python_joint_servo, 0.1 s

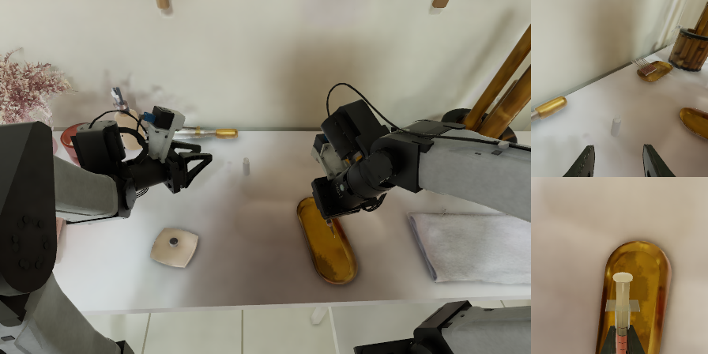R joints 24 75 49 -42 0 13, 264 -115 96, 35 15 -93, 20 -98 -8, 9. L joints 5 100 39 35 61 14, 391 117 130, 52 -83 -21, -82 -55 14, 39. Camera -45 57 558, 64 -11 -76, -13 -99 4
right.servo_j([0.413, 1.303, 0.858, -0.740, 0.006, 0.229])
right.gripper.move(0.009)
left.servo_j([0.083, 1.737, 0.689, 0.613, 1.058, 0.242])
left.gripper.move(0.039)

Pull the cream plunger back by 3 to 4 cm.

right.servo_j([0.419, 1.237, 0.826, -0.585, -0.042, 0.156])
right.gripper.move(0.000)
left.servo_j([0.021, 1.861, 0.795, 0.769, 1.048, 0.094])
left.gripper.move(0.040)
